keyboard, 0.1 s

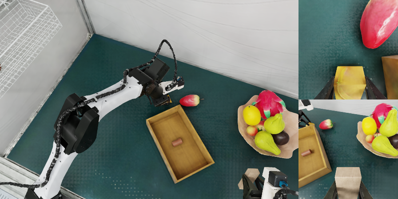R 293 622 44, -1 54 84, 100 6 -3, 30. L 59 746 379, 45 88 15, 31 0 -95, 47. Camera 774, -1 89 45, 100 2 0

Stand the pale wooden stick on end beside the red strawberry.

R> x4 L> x5
